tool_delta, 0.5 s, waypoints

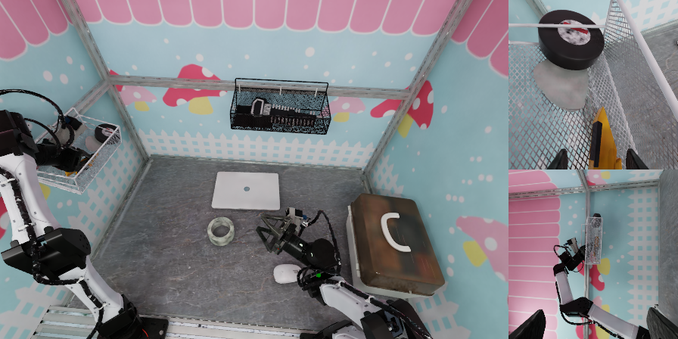R 32 620 338, -83 -16 54, -16 99 5, 84. L -532 508 510, 9 71 70, 93 19 -31, 45. Camera 874, 1 74 67, 100 -1 0

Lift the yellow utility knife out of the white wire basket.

R500500500500500500501 L494503511497497500500
